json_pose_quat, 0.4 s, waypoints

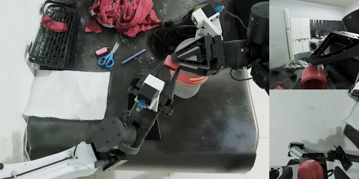R 281 -33 382, -5 99 -11, 29 -9 -95, 60. L 264 -16 377, 82 -49 31, -48 -87 -10, 34. Camera -13 18 870, 42 7 -91, 3 -100 -7
{"right": {"position": [0.281, -0.033, 0.382], "rotation": [0.663, -0.733, -0.129, -0.079], "gripper": 0.060}, "left": {"position": [0.264, -0.016, 0.377], "rotation": [0.175, 0.558, -0.184, 0.790], "gripper": 0.034}}

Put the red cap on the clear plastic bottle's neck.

{"right": {"position": [0.277, -0.025, 0.385], "rotation": [0.665, -0.730, -0.128, -0.092]}, "left": {"gripper": 0.029}}
